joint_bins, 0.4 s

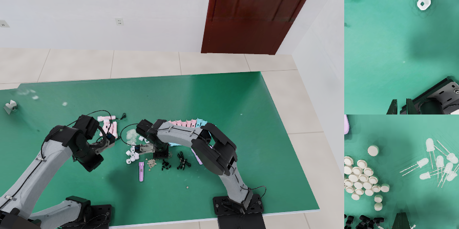R joints 52 122 86 -55 0 -37, 241 -3 14, 0 -1 -100, 100 -2 0, 2. L joints -17 70 59 -79 0 28, 171 255 145, -1 0 -100, -71 -70 1, 12. Camera -85 -31 900, 52 -3 -85, -7 -100 0

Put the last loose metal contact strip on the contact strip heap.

129 130 128 128 129 128 44 128 128 128 128 128 128 32
